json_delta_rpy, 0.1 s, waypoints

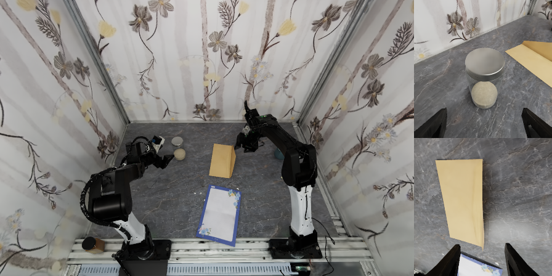R 443 -125 114, 9 33 -94, -13 -93 -34, 48. L 418 263 127, 68 -59 -42, -66 -76 0, 85. Camera -132 57 900, 64 0 -77, -1 -100 0

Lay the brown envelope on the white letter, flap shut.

{"right": {"position": {"x": -6.4, "y": 2.6, "z": -7.5}, "rotation": {"roll": 0.9, "pitch": 1.9, "yaw": 0.3}}, "left": {"rotation": {"roll": -0.4, "pitch": -0.1, "yaw": 0.5}, "grip": 1.00}}
